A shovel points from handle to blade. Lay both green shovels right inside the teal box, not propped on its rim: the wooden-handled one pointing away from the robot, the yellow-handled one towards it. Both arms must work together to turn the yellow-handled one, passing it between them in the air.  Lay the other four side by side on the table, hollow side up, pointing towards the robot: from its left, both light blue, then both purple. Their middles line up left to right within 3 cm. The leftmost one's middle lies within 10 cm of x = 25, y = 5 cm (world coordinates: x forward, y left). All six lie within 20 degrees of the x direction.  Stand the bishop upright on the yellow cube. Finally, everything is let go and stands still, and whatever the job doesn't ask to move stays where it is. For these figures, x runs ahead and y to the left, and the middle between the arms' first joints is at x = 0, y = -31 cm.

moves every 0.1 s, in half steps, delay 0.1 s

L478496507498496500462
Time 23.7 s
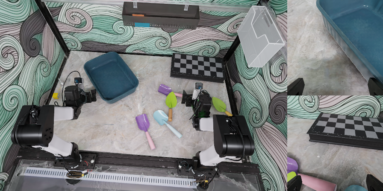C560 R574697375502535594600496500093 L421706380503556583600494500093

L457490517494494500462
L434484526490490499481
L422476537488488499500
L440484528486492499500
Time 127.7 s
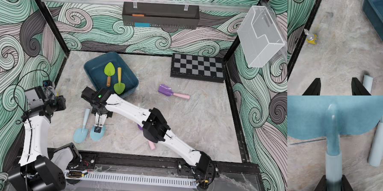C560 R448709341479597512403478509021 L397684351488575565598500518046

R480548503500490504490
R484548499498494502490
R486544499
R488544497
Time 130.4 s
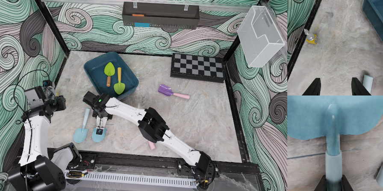C560 R446718343476596512403476505021 L397684351488575565598500518046

R500514494
R500514494
R500514494
R500514494
R500514494
R500512494
R500514494
R500512494
R500512494
R500512494
R500516494
R500522494
R500522494
R502522494
R505522492496500494520
R505522492496500494520
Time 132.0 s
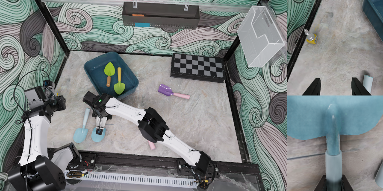C560 R445718343475596513403474505023 L397684351488575565598500518046

R505522492496500494517
R506516494
R506516494
R506516494
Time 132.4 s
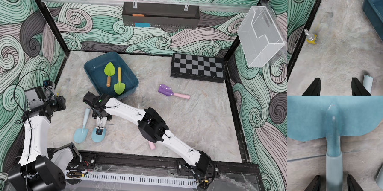C560 R445719343475596512403475505040 L397684351488575565598500518046

R509492491
R511466489
R517428491498506502500
R520396495501512508500
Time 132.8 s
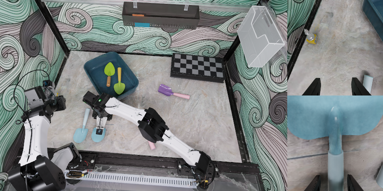C560 R446716342476596512403476505040 L397684351488575565598500518046

R534366498497524508500
R536328506497536514500
R527354508497530514500
R561376518493538508500
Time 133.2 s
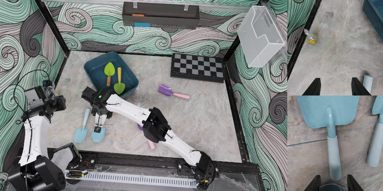C560 R448700342474595513405472515040 L397684351488575565598500518046

R596400524486544499500
R614426529482546493506
R612440531484546493506
R593458520486538493500
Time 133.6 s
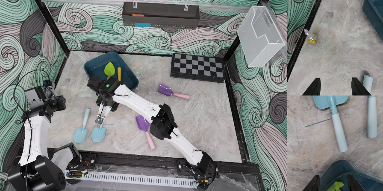C560 R462691348479597512410476535046 L397684351488575565598500518046

R587468513483538491500
R585470513483538491500
R577472509486534493500
R585468513488538493500
